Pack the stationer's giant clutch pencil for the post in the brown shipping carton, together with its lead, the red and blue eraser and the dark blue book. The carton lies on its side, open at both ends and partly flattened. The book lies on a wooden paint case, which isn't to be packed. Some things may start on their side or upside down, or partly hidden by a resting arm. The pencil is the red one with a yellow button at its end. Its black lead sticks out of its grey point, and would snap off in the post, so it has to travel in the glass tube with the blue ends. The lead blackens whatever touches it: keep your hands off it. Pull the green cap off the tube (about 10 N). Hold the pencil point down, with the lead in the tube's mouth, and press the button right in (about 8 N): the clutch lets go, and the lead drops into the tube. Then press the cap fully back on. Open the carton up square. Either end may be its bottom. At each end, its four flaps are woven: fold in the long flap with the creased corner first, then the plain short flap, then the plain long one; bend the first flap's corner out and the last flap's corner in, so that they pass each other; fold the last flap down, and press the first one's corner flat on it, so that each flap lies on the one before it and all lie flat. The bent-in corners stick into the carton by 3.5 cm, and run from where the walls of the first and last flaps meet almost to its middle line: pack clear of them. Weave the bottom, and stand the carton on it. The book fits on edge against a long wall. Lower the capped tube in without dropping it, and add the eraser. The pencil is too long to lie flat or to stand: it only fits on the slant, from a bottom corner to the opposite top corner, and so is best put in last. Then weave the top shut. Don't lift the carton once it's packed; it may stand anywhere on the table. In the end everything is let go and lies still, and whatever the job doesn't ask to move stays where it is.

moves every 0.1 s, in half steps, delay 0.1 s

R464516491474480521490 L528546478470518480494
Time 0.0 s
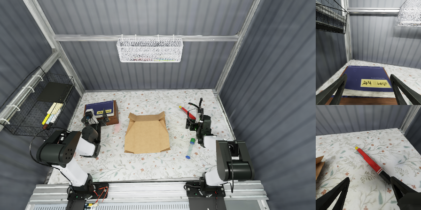C550 R559703379499552585600505498092 L402678381482489598598495518092

R427532484449460544490 L556592456439534460494
R410522495441450556486 L573586436432544448491
R411508503440450561491 L585574432435548444494
R414508496440452561486 L585574427435548444491
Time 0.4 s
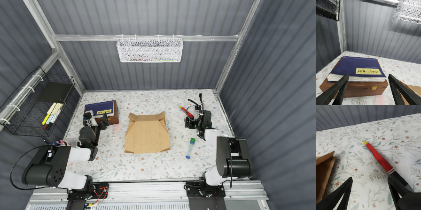C550 R550705382473566570596524513075 L409680374497509600598479505081

R416504489440454561490 L583578423433548445494
R419500485438454561485 L583570422435548444491
R419492485440452561490 L580556420439548445494
R422486484438452561486 L577540424443548445490
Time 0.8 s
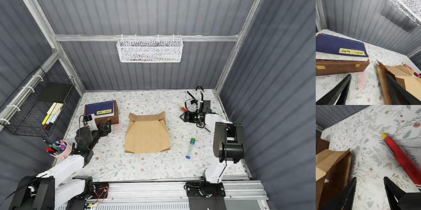C550 R540705386444570543582553521056 L420688363525531592589455491070

R423480479438452561490 L574520427448546445493
R431484506449458555486 L576508431452546444491
R438488534462464550490 L575502429452546446494
R454488520474476536495 L573500430454546445491
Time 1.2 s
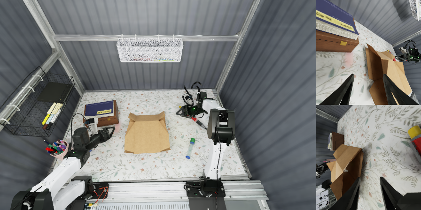C550 R532706394423562516564574521039 L429691353551542575573432489058

R467486492481484527500 L571496430457546446494
R474480467484490519500 L569494431459546445491
R480478476491494514500 L568492434459546445493
R484482487494496511500 L562498439458542450490
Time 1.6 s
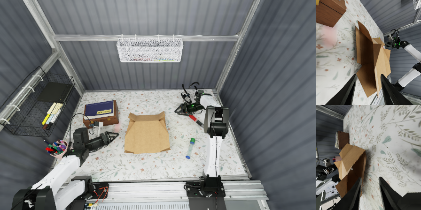C550 R530706395418557508557580520038 L439694343574541553552415493047

R486482491496496510500 L553506444459536456494
R486482491496496510500 L536500462470526469500
R486484491497496510500 L523492476485516480500
R486484493497496510500 L514484486495510487500
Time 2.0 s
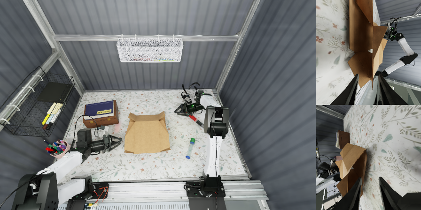C550 R530706394418557508557580519038 L444697338586537537538408503041

R486484493497496510500 L510484492498508490500
R486484493497496510500 L508486493499506492500
R487484494497496510500 L507488495500504494500
R487484494497496510500 L505490496498504494500
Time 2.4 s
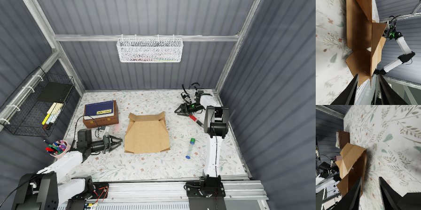C550 R530706394418557508557580519038 L444696337587535535536407503041

R487484494497496510500 L505490496500504496500
R487484494497498510500 L505490496500504496500
R487486494497498510500 L505490496500504496500
R487486494497498510500 L505490496500504496500
R487486494497498510500 L505490496500504496500
R486486493496498510500 L505490496500504496500
R486486493496498510500 L505490496500504496500
R486486493496498510500 L505490496500504496500
R487486494497498510500 L505490496
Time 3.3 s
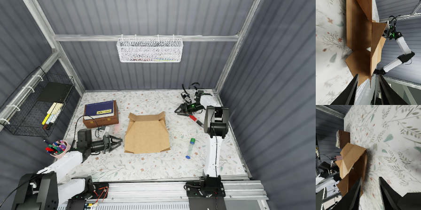C550 R530706394418557508557580520038 L445696337587535535536407503041

R487486494497498510500 L504492499
R489488494497498508500 L502492499
R489490494497498508500 L502494499
R489490494496498506500 L500494500
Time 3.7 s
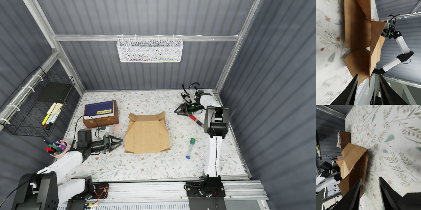C550 R529705394417555508556581520038 L445696337588534534535406503041

R489490494496498506500 L500494500
R490492496496498506500 L501494502
R491492495496498506500 L501494502
R491490495498498505500 L501494502
R491490495498498505500 L501494502
R492490497498498505500 L515492516504498499500
R491492495498498505500 L530492531506494500500
R491492495498498505500 L540498536506494500500
R491492495498498505500 L538508534504492500500
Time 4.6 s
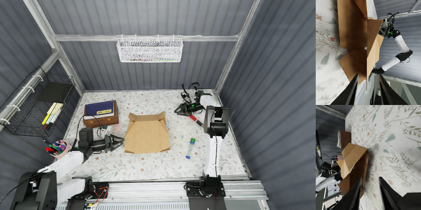C550 R529705394417555507555581520038 L450694338589532532534406501041

R491492495498498505500 L536518524500492500500
R491492495498498505500 L536522516498496501500
R492492497 L524518512
R495494498 L510510513501494502500
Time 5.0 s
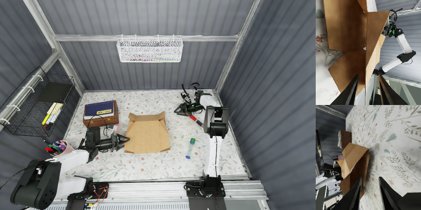C550 R528705394416554507554582519038 L456698339590533530533406503041

R497494499 L497502514503492503460
L497504510503494503460
L497504508501494504482
L499504507
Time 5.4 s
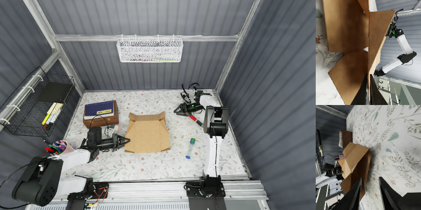C550 R528704393416554506554582519038 L456697340589532531533406503003

L499504507
L497504508
L493504514499490503498
L489506522497484503498
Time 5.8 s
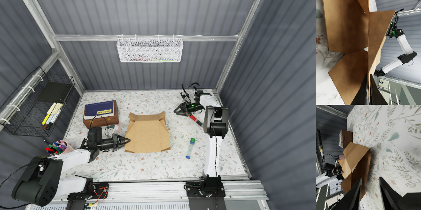C550 R528704393416553506553582519038 L456698340589533531533406503003

L497492531501474504498
L506478541507466501498
R501504493497498499500 L524480533506462500498
R502504484497496497500 L535486527506458500498
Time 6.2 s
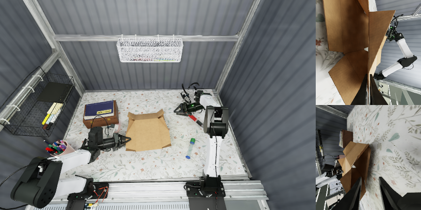C550 R528704393416553506553582520038 L459697342586534539534406507003

R493522473491488495500 L539490523506456498498
R487536467487482494500 L534490525505456496498
R485542467487482494500 L518490529505458496498
R486544471486486493500 L511492528505466496498
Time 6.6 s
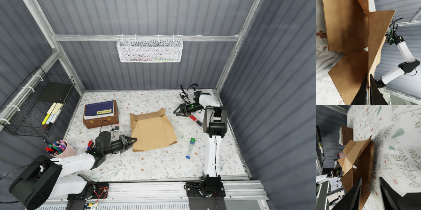C550 R526706391415553499552583521038 L468697340581534548534406510003

R493538473488490492500 L508496520504474499498
R497530482493492492500 L510496513504482499498
R499528487493492492500 L508498510504486499498
R499528487493494492500 L510498509504490499498
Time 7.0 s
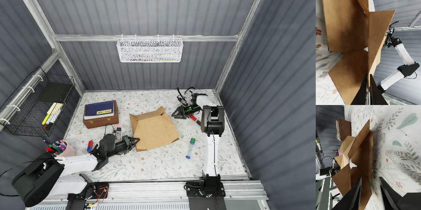C550 R524709388416553494551583520038 L470697341578534552533406512003

R499528487493494492500 L509498507502492499498
R500528485493494492500 L510498504502492499498
R500528485493494492500 L512496504502492499498
R501528487493496492500 L512496504501494497498
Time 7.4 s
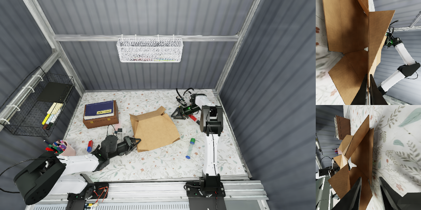C550 R523711388416554491551584520038 L472697340577535554534407512003

R502522488493496492500 L507496508501494497498
R504518490495498493500 L504494511501494497498
R505518491495498493500 L502492510503494497498
R505518491495498493500 L502492510503494497498
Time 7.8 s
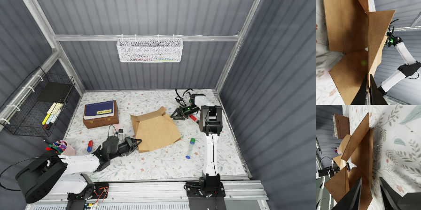C550 R523711387416554490551584520038 L473698339577535554534407512003

R505518491495498493500 L502492510503494497498
R505518491495498493500 L502492510503496497498
R505518491495498493500 L502492510
R505518491495498493500 L502492510
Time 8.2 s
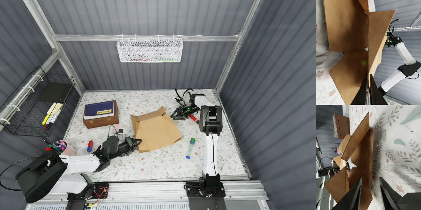C550 R523711387416554490551583521038 L473698339577535554534407512003

R505516491495498493500 L502492510
R504510494496500495500 L502492510501494497498
R502504495 L502492510
L502492510
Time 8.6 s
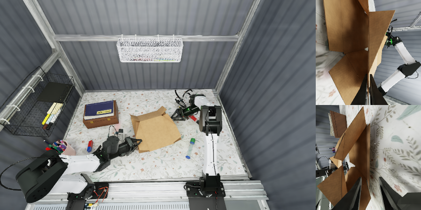C550 R523713387418556489553582520038 L473698339577535554533407512003

L502492510
L502492510
L501492508
L501492508
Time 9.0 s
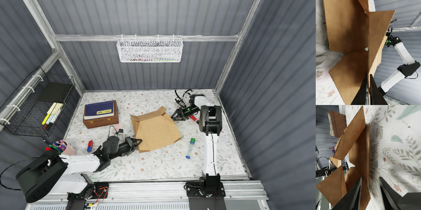C550 R523713387418556488553582520038 L473698340577534554533406513003

L499494507
L499496507
L499496507
R499496503 L499496507
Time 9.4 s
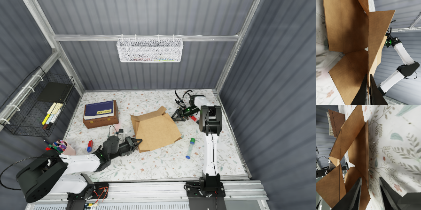C550 R523714386418556488553582519038 L473697340577534554532406513003

R499496503 L499496507
R499496503 L499496507
R499496503 L498496505
R501496502 L498496505
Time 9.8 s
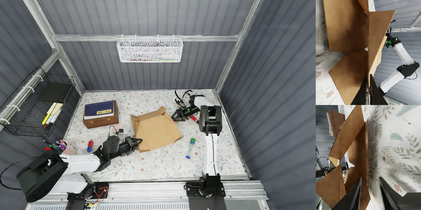C550 R523714386418556488554582518038 L473697340577534555532406513003

R501496502 L498496505
R489502504 L498496505
R479510506 L498496505
R470516506 L498496505
R467518505 L498496505
R466516501 L500496504
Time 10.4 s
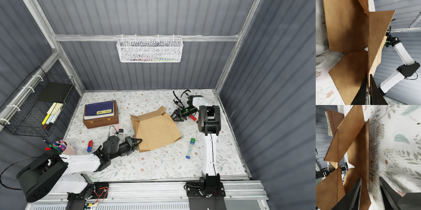C550 R519716386418556487554582519038 L473697340576534555532406513003

R467510498 L499496503
R467502494501502502500 L501496502
R467494492
R476494494
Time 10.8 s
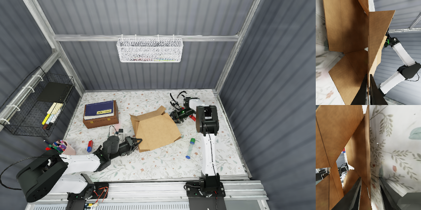C550 R515718384418555486553583517038 L473697340576534555532406513003

R486494502
R497492508506500498462
R502494510506500498462
R501492508504500499483
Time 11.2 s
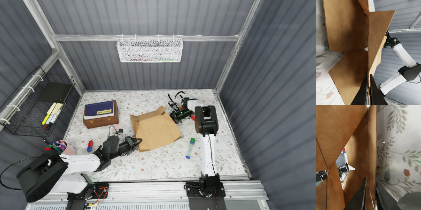C550 R512718382418555486553583517010 L473697340576534556532406514003

R503492507
R503492507
R503492507
R504494509 L496516495496502506498
R504496509505502496498 L491536488487502512498
R509492505508502493498 L495508487489502511498
R513488499509502490498 L500480485490504508498
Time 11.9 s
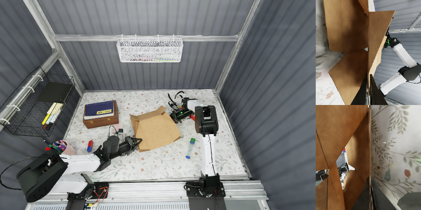C550 R512718383418555486553583518003 L473697340575535555534407514003

R519484484511502485498 L503450490493504503498
R527482476516502481498 L506432498499504498498
R532484466518500480498 L505432507504504499498
R533488459519498482498 L503442512504506499498
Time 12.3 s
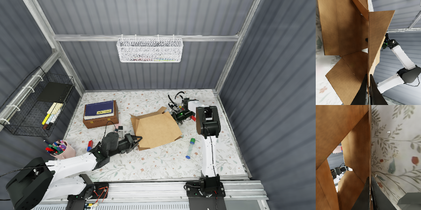C550 R513716377421560488558580518003 L474687341577535554532407514003

R534496456518498486498 L501450519506506500498
R535500454517498489498 L499454524508504499498
R536502455517498493498 L497468529510504498498
R537506457516496496498 L495478536513502499498
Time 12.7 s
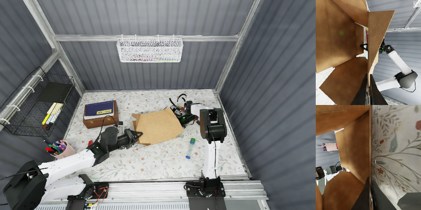C550 R517716368424564489562576519003 L475682343578533553531406514003

R536512460514496497498 L493502537509500501498
R534514462512496497498 L491520536508498503498
R524508475510496498498 L491518525508498503498
R517508484507496497498 L491516516
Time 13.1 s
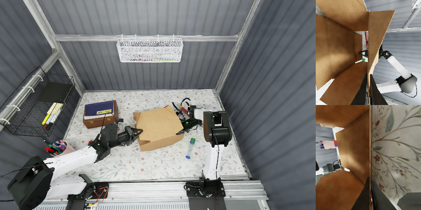C550 R521717362424565491563575520003 L475682347579532553531406511003

R510506492506496498498 L490512508
R510504492506496498498 L490512506
R509502479501492497530 L491512504
R510500466497490497530 L491512504
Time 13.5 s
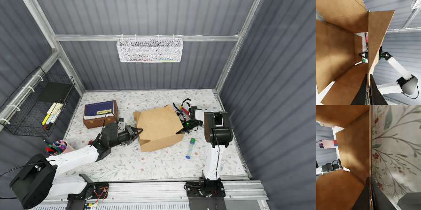C550 R522718361425565492563575521011 L475683349579532553531405510003

R532482477495490498521 L490508506
R550462495498494501500 L490506506503496501498
R564440515502498506500 L499514498501498502498
R568428524506500510500 L507522491499500503498
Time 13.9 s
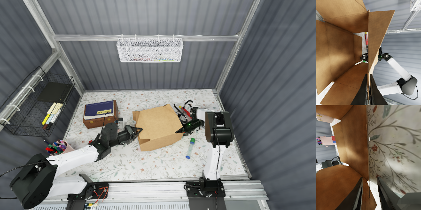C550 R527715360425566489563575520031 L474682350578531555531405510003

R562410494502508521500 L506534483492504507538
R554396463497516529500 L501546476487506512538
R539374469496526538506 L478530457494512513526
R524352495502532542506 L460514438503518514500
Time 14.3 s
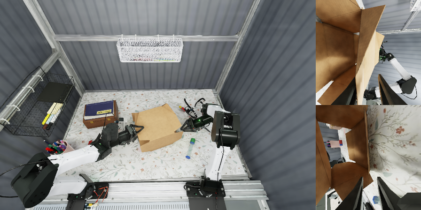C550 R539703360420560496559579515034 L475683349577532555532406510040

R492360538511528539506 L442498441523526519500
R472372569518524534500 L436492459538530524500
R453412564514518524500 L446518485543536537491
R436448545510510520500 L461540494544542545491
